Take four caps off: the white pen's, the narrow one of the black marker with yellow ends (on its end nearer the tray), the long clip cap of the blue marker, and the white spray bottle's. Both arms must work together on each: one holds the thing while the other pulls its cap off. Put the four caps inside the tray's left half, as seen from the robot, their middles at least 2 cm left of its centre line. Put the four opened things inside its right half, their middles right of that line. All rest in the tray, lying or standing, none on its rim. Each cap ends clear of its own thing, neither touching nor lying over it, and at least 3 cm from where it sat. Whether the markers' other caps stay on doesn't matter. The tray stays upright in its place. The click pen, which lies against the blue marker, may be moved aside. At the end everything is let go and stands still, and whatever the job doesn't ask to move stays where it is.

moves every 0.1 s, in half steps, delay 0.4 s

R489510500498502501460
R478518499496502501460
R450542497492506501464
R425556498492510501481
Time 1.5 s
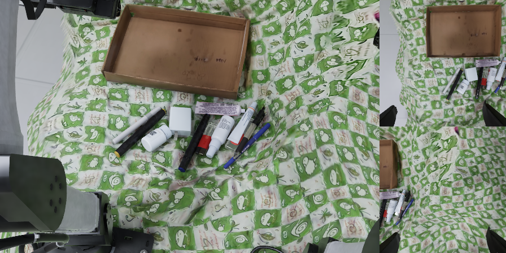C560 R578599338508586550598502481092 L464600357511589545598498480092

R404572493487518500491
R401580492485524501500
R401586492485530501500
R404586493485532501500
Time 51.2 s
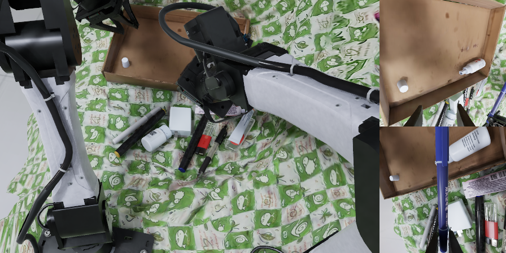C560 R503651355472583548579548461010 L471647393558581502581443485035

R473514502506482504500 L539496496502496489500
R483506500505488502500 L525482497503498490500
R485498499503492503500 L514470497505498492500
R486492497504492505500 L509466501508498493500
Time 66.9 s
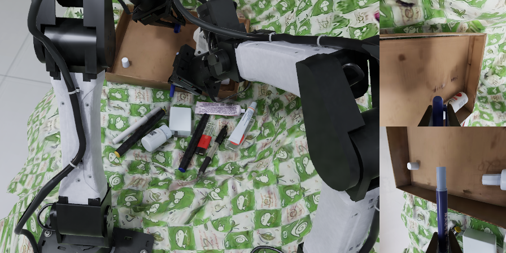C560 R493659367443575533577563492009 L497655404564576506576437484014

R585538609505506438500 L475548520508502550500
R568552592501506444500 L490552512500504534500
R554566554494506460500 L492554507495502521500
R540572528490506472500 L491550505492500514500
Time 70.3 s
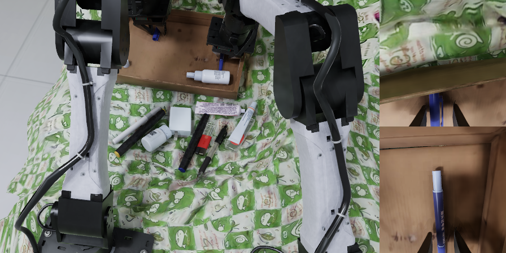C560 R522673396491596528598514484022 L483671413521597510596481481026

R502504499
hold
hold
R500486504 L500488506
R498472511 L502476512
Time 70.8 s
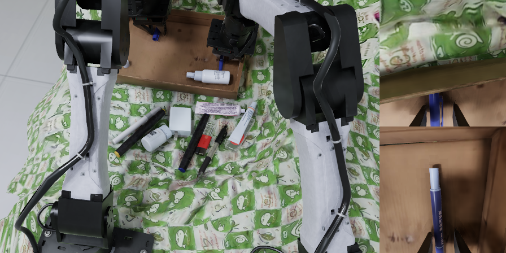C560 R522674396491596527598514484022 L483671413521597510596481481026

R496432508510502503500 L499438513512500498500
R494392507524502506500 L495404515524500495500
R461384470522514507500 L465382487526496490509
R430380438517524504500 L436360471530492484509
R393406412508532504500 L404362448528490477505
R377440392497538503500 L376380435522486473500
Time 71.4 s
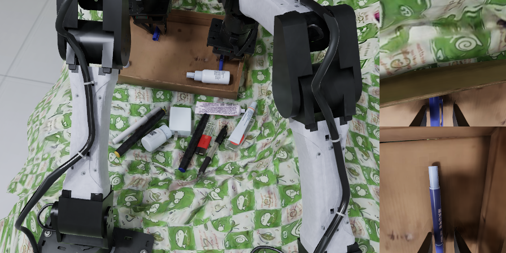C560 R522673395491596525598513484022 L483671413521597509596481482026

R384462383488546502500 L371404422516488468500
R392464388488552502500 L378416419516492468500
R393456395493554505500 L388416418520494467500
R385448402496556508500 L392412416522496468500
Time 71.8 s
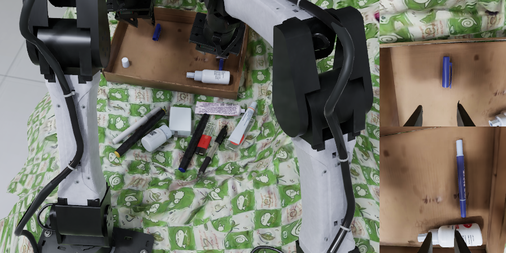C560 R511661385494595530596514477022 L473658407525595518596477485035

R380448406497556510500 L404412425524498472500
R375458406496556512500 L414418434527500475500
R391482414493552509500 L444430453525504480500
R405494422493546509500 L465438470525506486500
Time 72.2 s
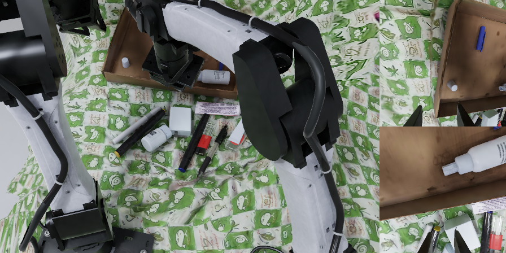C560 R494662366502598519592506462022 L452651395535591523594466495035

R435512452495536508500 L488442490523506494500
R458526473497526510500 L498446501523506498500
R478532491498518507500 L501448504519504499500
R489536493498512505500 L499450503517502500500
